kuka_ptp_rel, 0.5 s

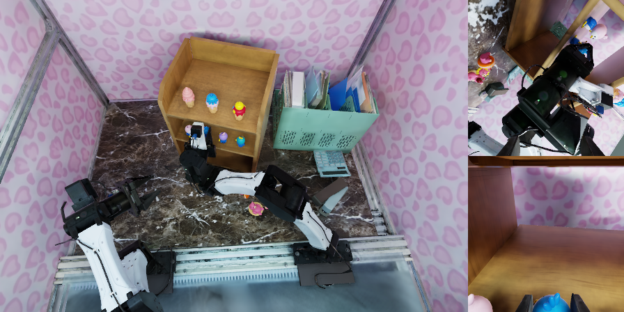R joints 60 128 87 38 71 1, 406 80 215, 98 -19 -3, -19 -98 3, 29. L joints 30 44 44 -65 67 -69, 194 236 249, 60 -72 -35, 68 24 69, 47. Camera -110 2 972, 47 -2 -88, -6 -100 -1

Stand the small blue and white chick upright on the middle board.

R: PTP_REL {A1 -0.10, A2 -0.22, A3 -0.83, A4 1.22, A5 -0.57, A6 -0.44}
R: GRIP(42.4)
L: PTP_REL {A1 0.00, A2 -0.04, A3 0.00, A4 0.07, A5 0.00, A6 0.00}
L: GRIP(47.2)
